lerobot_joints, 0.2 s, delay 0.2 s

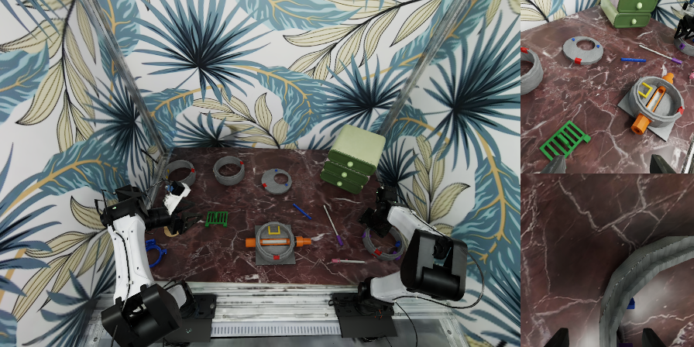R joints -17 85 47 -36 6 25, 273 -410 51, 21 -19 -96, -68 -73 -1, 51. L joints 28 67 63 -77 60 68, 239 266 255, 45 -74 -50, -78 -60 18, 59. Camera -99 68 890, 61 -2 -79, -1 -100 2
{"right_j1.pos": -17.1, "right_j2.pos": 84.9, "right_j3.pos": 46.7, "right_j4.pos": -36.0, "right_j5.pos": 6.2, "right_j6.pos": 24.9, "right_grip.pos": 57, "left_j1.pos": 28.2, "left_j2.pos": 67.1, "left_j3.pos": 63.5, "left_j4.pos": -76.7, "left_j5.pos": 59.8, "left_j6.pos": 68.4, "left_grip.pos": 67}

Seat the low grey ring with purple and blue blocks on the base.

{"right_j1.pos": -17.3, "right_j2.pos": 87.0, "right_j3.pos": 44.2, "right_j4.pos": -32.2, "right_j5.pos": 5.7, "right_j6.pos": 23.7, "right_grip.pos": 58, "left_j1.pos": 28.2, "left_j2.pos": 67.1, "left_j3.pos": 63.5, "left_j4.pos": -76.7, "left_j5.pos": 59.8, "left_j6.pos": 68.4, "left_grip.pos": 67}
